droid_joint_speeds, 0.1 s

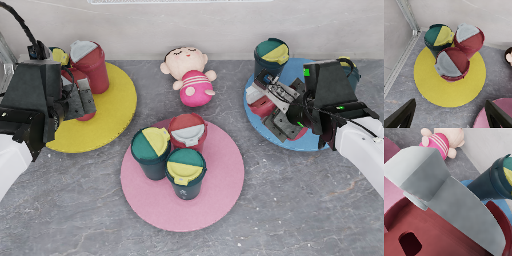R joints 11 102 78 -24 -13 -40, 464 -171 162, 59 35 -73, 73 -62 29, 77. L joints -9 90 77 -32 -18 -17, 445 289 236, 72 19 -67, 27 -96 1, 93. Camera -4 -6 866, 51 3 -86, 1 -100 -2

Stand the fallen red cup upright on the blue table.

[-0.20, -0.43, -0.88, 1.07, -0.38, 0.50, 0.43, 0.00, 0.00, 0.00, 0.00, 0.00, 0.00, 0.00]
